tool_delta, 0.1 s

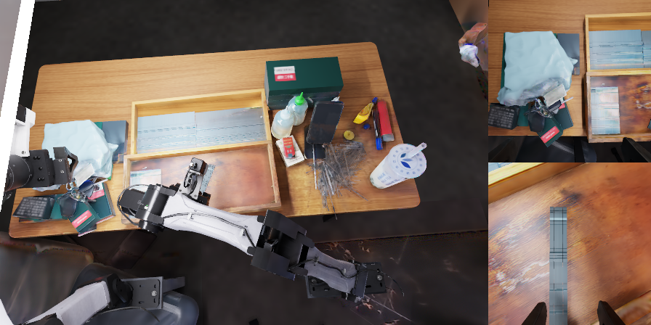R -129 774 178, 23 86 45, 93 -7 -35, 45. L -400 554 197, -3 87 49, 100 0 7, 92. Camera 857, -1 94 33, 100 1 0

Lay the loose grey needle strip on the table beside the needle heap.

R507486538505500503499
